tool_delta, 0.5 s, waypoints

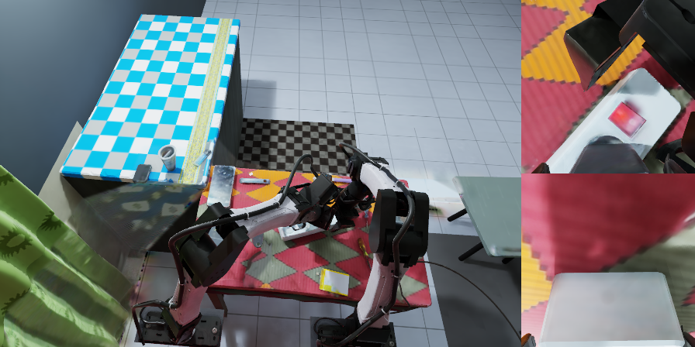R 224 905 435, -39 91 -12, 27 -1 -96, 88. L 183 863 425, 39 86 34, 84 -18 -51, 69. Camera 937, 1 83 55, 100 -1 0

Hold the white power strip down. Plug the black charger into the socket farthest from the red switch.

R501501507500500500499 L500500502500500500499
